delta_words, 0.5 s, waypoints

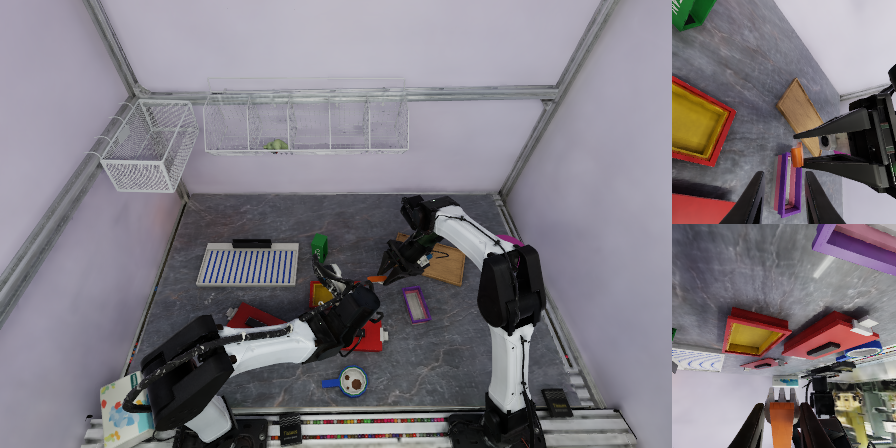R 134 774 459, -57 77 -27, 43 1 -90, 25. L 77 748 411, 34 47 81, 63 -76 17, 30. Camera 894, 1 77 64, 100 -1 0

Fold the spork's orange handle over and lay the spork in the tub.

R right 58 down 24 near 5 tipaway 20 ccw 39 tipright 11 close 25 L left 140 up 15 near 18 tipnear 1 cw 25 tipleft 26 close 1
